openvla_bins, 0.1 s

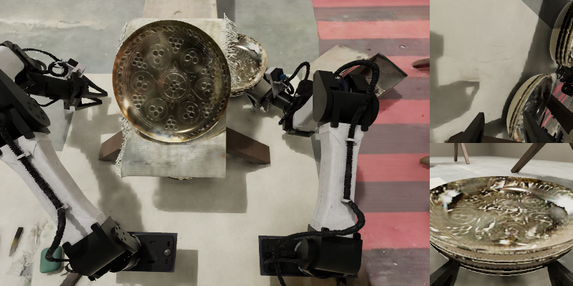R 147 -206 775, -72 -58 39, 68 -69 25, 94. L -361 -144 690, 67 6 74, 68 -44 -58, 42. Camera 699, -1 -36 -93

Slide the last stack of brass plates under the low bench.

122 124 129 128 128 129 255 128 128 128 128 128 128 114
